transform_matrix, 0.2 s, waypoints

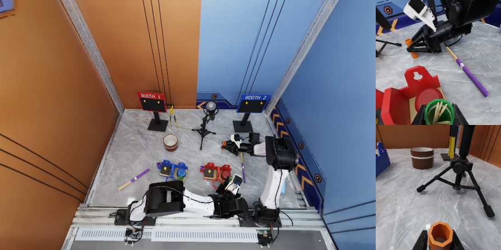R 400 -179 45, 25 95 -18, 97 -25 3, 25. L 162 -173 87, 88 -36 -32, -43 -89 -17, 29. Camera -122 41 892, 63 1 -78, 1 -100 -1
right matrix: 0.016 0.967 0.254 0.400 0.179 -0.253 0.951 -0.179 0.984 0.030 -0.177 0.045; gripper: 0.025
left matrix: 0.227 -0.426 0.876 0.162 -0.285 -0.889 -0.359 -0.173 0.931 -0.168 -0.323 0.087; gripper: 0.029

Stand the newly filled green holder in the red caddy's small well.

right matrix: 0.046 0.966 0.256 0.400 0.180 -0.260 0.949 -0.180 0.983 0.002 -0.185 0.038; gripper: 0.034
left gripper: 0.023
